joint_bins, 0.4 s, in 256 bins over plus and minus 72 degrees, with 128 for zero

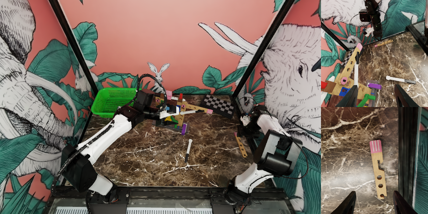R joints -25 97 70 -53 0 -19, 309 -456 98, 15 -9 -99, -13 -99 7, 56. L joints -33 86 79 -26 45 48, 282 -20 318, 10 -91 -39, -94 5 -35, 55. Camera -122 54 879, 64 0 -77, 1 -100 1

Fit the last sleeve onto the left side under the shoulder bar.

124 136 132 127 128 119 152 128 128 128 129 128 128 153
